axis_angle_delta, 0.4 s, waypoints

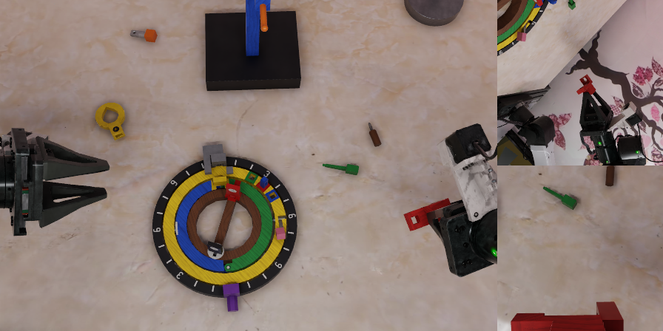R 211 -235 169, 49 27 -83, 37 -93 -8, 25. L 240 174 211, 18 -90 -39, 68 -17 71, 29. Camera -6 -1 845, 39 0 -92, 0 -100 0

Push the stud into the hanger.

right position: -0.8 -2.9 0.1; rotation: -0.66 0.55 0.51 8.4; gripper: 1.5
left position: 0.0 0.0 0.0; gripper: 2.9
